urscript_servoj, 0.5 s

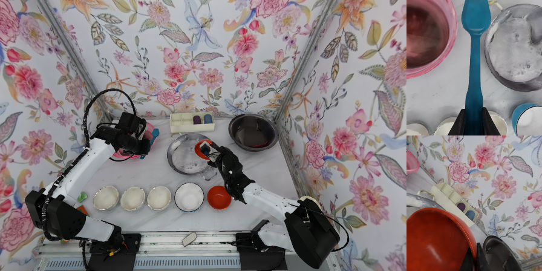R joints 36 71 31 34 17 -38, 348 -112 239, 94 32 -9, 30 -71 64, 6. L joints -18 86 84 -63 1 -11, 333 193 222, 41 -15 -90, -15 -98 10, 19. Camera -125 -64 872, 64 0 -77, -1 -100 0
servoj([0.6223, 1.2377, 0.5444, 0.5959, 0.2975, -0.6685]) # right
rq_move(240) # right
servoj([-0.3119, 1.4943, 1.4734, -1.1003, 0.0239, -0.1956]) # left
rq_move(202) # left

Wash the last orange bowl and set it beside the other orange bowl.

servoj([0.5182, 0.8610, 0.5588, -0.0459, 0.2285, -0.3956]) # right
rq_move(255) # right
servoj([-0.1508, 1.6012, 1.4220, -0.8515, -0.0530, -0.1684]) # left
rq_move(255) # left
